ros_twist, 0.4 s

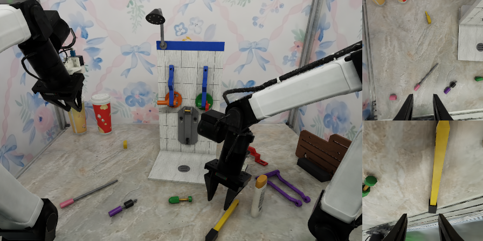R 127 -91 69, -16 23 -96, -63 -78 -8, 41. L 253 289 278, 46 -5 -89, -12 -99 0, 25. Camera -317 18 484, 92 -2 -40, -2 -100 1

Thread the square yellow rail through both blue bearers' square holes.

right_twist: {linear: {x: -0.001, y: 0.003, z: -0.002}, angular: {x: 0.00, y: 0.00, z: 0.01}}
right_gripper: {position: 0.042}
left_twist: {linear: {x: 0.000, y: 0.000, z: 0.000}, angular: {x: 0.00, y: 0.00, z: 0.00}}
left_gripper: {position: 0.025}
